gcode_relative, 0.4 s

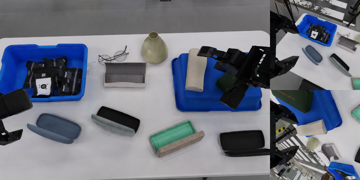R 602 -247 165, 61 37 -70, 21 78 59, 81. L 386 333 225, 42 0 -91, -84 -39 -39, 83. Camera 136 7 852, 46 -1 -89, -3 -100 0

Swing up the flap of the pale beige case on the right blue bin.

T1 G91 G1 X20.9 Y-5.8 Z-2.6 A-2.0 B0.5 C1.7 S81.7
T2 G91 G1 X0.0 Y0.0 Z0.0 A0.0 B0.0 C0.0 S83.5
